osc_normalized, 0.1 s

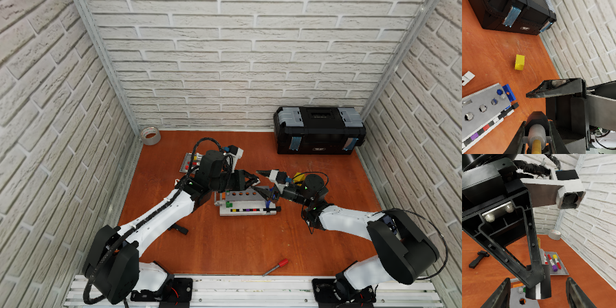R 300 -12 229, 36 93 3, 90 -36 26, 55. L 297 6 240, 35 -84 -42, -44 -54 72, 21. Camera -118 80 895, 62 0 -78, 0 -100 1

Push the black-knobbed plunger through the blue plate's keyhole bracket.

[0.000, 0.000, 0.000, 0.000, 0.000, 0.000, -0.15, 0.000, 0.000, 0.000, 0.000, 0.000, 0.000, 1.00]
